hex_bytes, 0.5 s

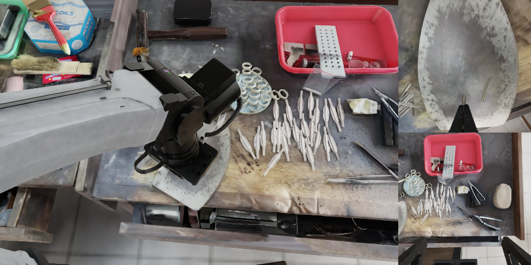R 312 253 194, 4 89 46, 100 0 -9, 95. L -42 521 170, 2 100 1, 80 -1 -59, 3. Camera 551, -3 91 42, 100 4 0

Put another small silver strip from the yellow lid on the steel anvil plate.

8008008008008008000007FB7FA7FF800800800FFF
